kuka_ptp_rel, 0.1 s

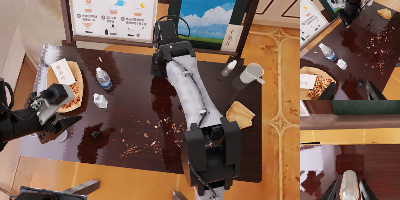R joints 20 131 108 -52 5 18, 476 -71 32, 26 1 -97, 1 -100 -1, 36. L joints 5 63 58 -53 38 44, 268 153 206, 46 -57 -68, -77 -64 1, 50. Camera 179 -53 760, 24 3 -97, 14 -99 0

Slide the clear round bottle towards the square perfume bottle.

R: PTP_REL {A1 0.00, A2 0.01, A3 0.09, A4 -0.12, A5 0.00, A6 0.00}
R: GRIP(28.4)
L: GRIP(50.6)
